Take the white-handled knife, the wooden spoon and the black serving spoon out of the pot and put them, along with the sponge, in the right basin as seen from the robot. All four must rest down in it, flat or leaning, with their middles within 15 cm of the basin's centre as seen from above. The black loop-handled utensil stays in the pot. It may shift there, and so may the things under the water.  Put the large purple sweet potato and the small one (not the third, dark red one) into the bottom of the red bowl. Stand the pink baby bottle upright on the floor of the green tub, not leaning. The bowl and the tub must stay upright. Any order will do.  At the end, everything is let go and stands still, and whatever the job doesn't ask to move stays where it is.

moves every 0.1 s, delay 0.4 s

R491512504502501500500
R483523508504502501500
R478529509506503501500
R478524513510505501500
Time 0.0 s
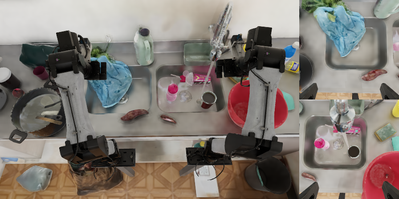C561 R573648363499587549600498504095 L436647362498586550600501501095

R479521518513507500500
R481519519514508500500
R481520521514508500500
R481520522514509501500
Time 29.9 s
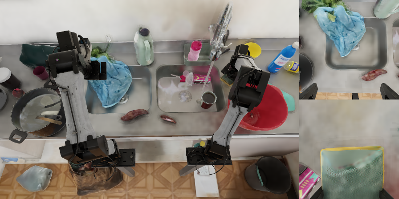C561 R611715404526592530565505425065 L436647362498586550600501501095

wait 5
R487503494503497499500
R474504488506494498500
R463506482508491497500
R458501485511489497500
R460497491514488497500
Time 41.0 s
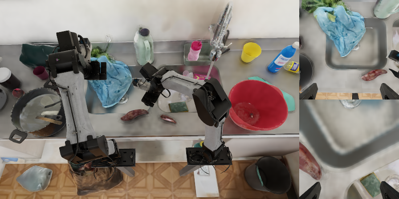C561 R493710365479597512543498590088 L436647362498586550600501501095

R466483480500468511500
R467486480499468510500
R469490480498470509500
R472494480497473508500
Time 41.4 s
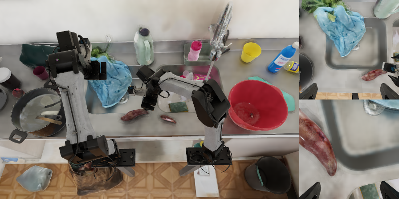C561 R488709359475597504516500599088 L436647362498586550600501501095

R476496481497476507500
R480495486497483507500
R481494489497486508500
R481494490497487508500
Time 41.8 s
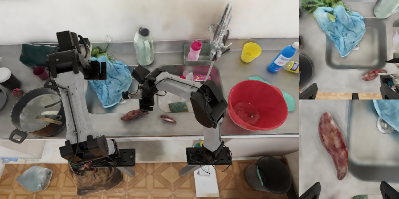C561 R482706354471596497489499599088 L436647362498586550600501501095

R480494489497486508500
R478495488497486507500
R478495487497486507500
R481495489497488507500
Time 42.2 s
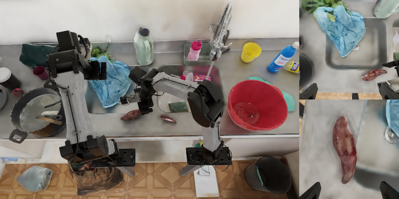C561 R480706351472596492474500596088 L436647362498586550600501501095

R484495491496491507500
R486495494496494507500
R486495495496496507500
R486496496497497507500
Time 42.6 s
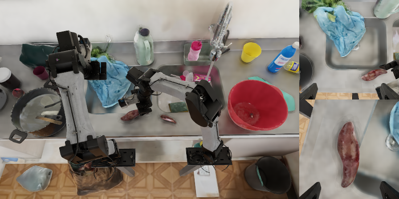C561 R478706349472595489464500593088 L436647362498586550600501501095

R486496496497497507500
R487496497497498506500
R490497497498498505500
R493498498499499503500
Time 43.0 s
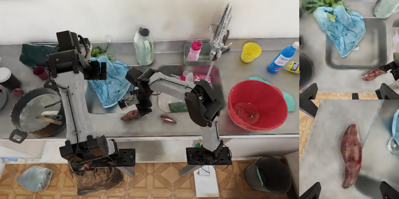C561 R477706348472595487460500592088 L436647362498586550600501501095

R496499499
hold
hold
hold
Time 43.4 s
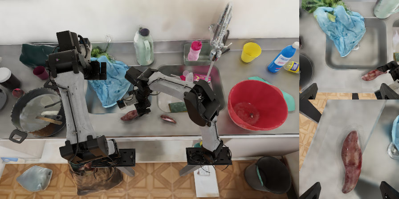C561 R475705347469594484458501591088 L436647362498586550600501501095

hold
R498515501500499500494
R496527500500498500494
R496532499500498499494
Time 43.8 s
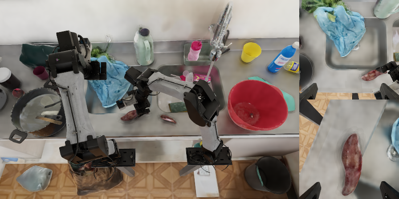C561 R474705347467593483458501591088 L436647362498586550600501501095

R498534497
R498529497500498499500
R499525498
R500522498
R502517498
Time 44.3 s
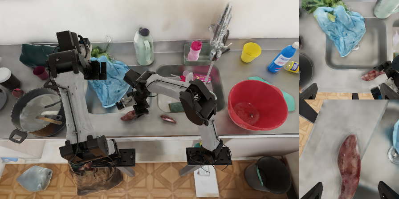C561 R472712347468593483456501590081 L436647362498586550600501501095

R502515498500498499500
R503515497
R503516496
R504517495
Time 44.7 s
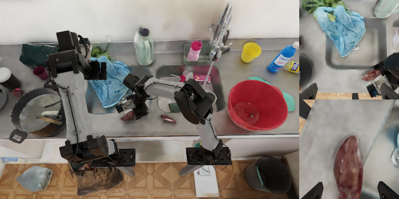C561 R471717347467593483455500589081 L436647362498586550600501501095

R505517495
R505515496
R505512496
R506509496
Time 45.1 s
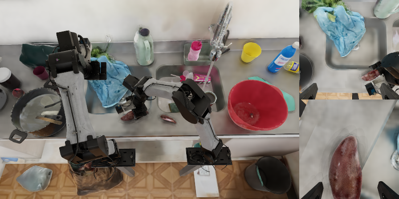C561 R470720348467593484454499589081 L436647362498586550600501501095

R506508495
R506507495
R507507495
R506506495
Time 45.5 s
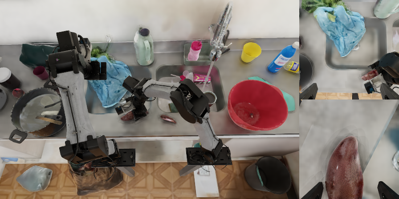C561 R469722348467593484454499589081 L436647362498586550600501501095

R504504497
R502502499
hold
hold
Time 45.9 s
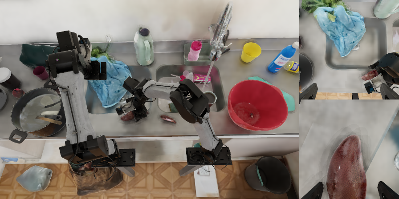C561 R470723347467593483454500589081 L436647362498586550600501501095

hold
R501500501500500500495
R501500501500500500495
R501500500500500500491
R501500500500500500491
R500500501500500500491
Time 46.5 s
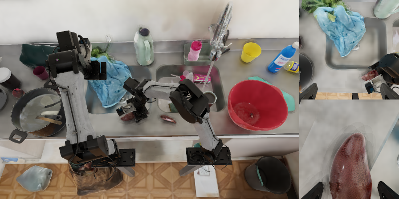C561 R471724346468593482454501589080 L436647362498586550600501501095

R500499501500500500491
R500499501500500500491
R500499501500500500491
R500499501500500500491
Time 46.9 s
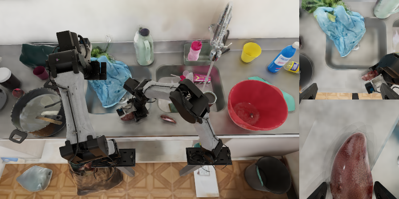C561 R471724346468593482453501588068 L436647362498586550600501501095

R500499501500500500491
R499499501500500500491
R499499501500500500491
R499499501500500500491
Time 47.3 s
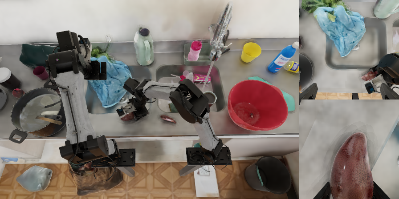C561 R471724346468593482453501588056 L436647362498586550600501501095

R499499502500500500491
R499499501500500500495
R498499501501500501495
R507481501501504501495
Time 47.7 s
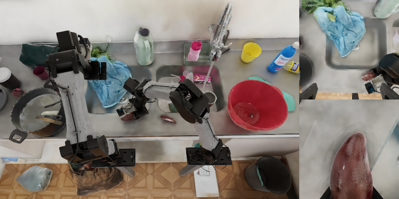C561 R471724346468593482453501588044 L436647362498586550600501501095

R516462502500507501506
R532450501500515501500
R544441501501521501500
R550448501501523501500
